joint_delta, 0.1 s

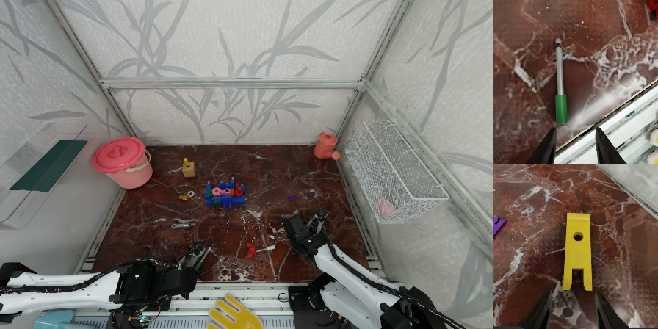R joints 28 60 21 -30 43 57, 219 -319 54, 56 -48 -68, -63 -78 3, 44. L joints -84 51 27 -45 -18 -48, 74 123 59, 36 -31 -88, -54 -84 8, 34. Camera -53 -57 797, 64 0 -77, 0 -100 0

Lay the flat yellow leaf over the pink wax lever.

R482471456547479480499 L495490482481469473499
